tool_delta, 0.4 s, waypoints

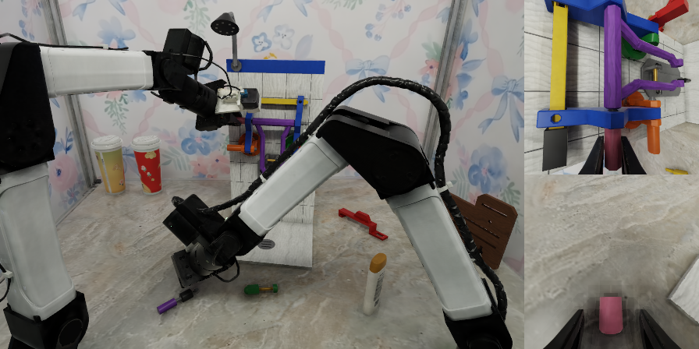R -145 460 561, -41 69 59, 82 -1 58, 51. L -59 181 735, 58 51 64, -8 82 -57, 14. Camera 484, 0 40 92, 100 -1 0

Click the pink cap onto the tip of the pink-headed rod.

R495499506501498500499 L500500499500500500486
